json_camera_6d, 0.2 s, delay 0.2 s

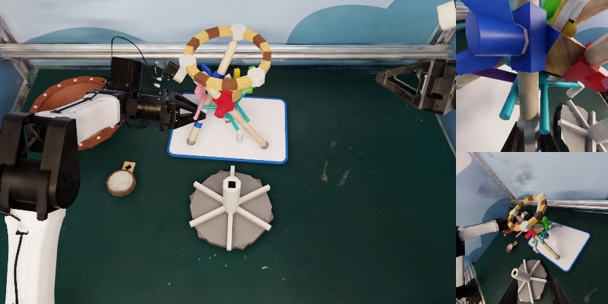R 244 -112 502, -74 -29 60, 66 -20 72, 31. L -67 -91 784, 98 9 16, 10 48 -87, 23. Camera 703, 1 -54 -84
{"right": {"position": [0.244, -0.112, 0.502], "rotation": [0.084, -0.937, -0.339, 0.662, -0.201, 0.722], "gripper": 0.031}, "left": {"position": [-0.067, -0.091, 0.784], "rotation": [0.159, -0.872, -0.463, 0.101, 0.481, -0.871], "gripper": 0.023}}

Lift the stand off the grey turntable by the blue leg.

{"right": {"position": [0.244, -0.112, 0.502], "rotation": [0.084, -0.937, -0.339, 0.662, -0.202, 0.722], "gripper": 0.032}, "left": {"position": [-0.066, -0.081, 0.796], "rotation": [0.179, -0.870, -0.459, 0.120, 0.483, -0.868], "gripper": 0.000}}
